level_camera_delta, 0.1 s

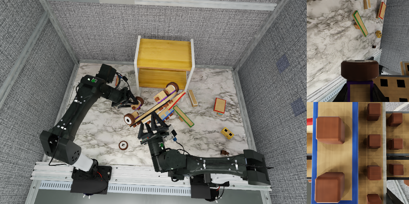R -5 608 261, -27 -13 95, -58 82 -5, 63. L -76 714 379, 74 67 -2, 67 -74 -2, 31. Camera 981, 2 88 48, 100 -2 0

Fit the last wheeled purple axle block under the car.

R491507498502494490459 L501491496502501497469
